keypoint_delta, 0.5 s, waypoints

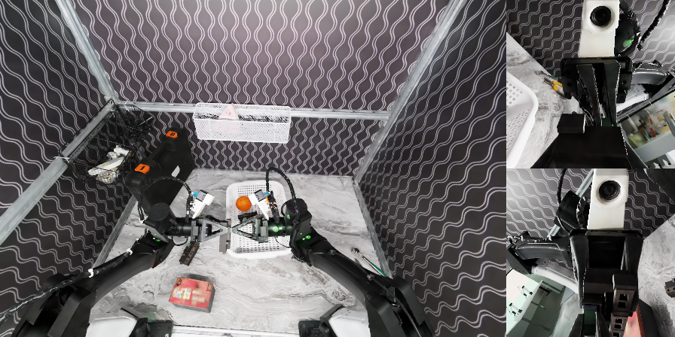R -40 588 300, -100 2 -7, -3 78 62, 10. L -79 600 309, 100 -2 -4, -4 -78 -62, 41. Camera 884, 1 73 68, 100 -1 0

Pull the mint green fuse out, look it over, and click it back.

R493504500498509520500494507 L505499496500533515498468464
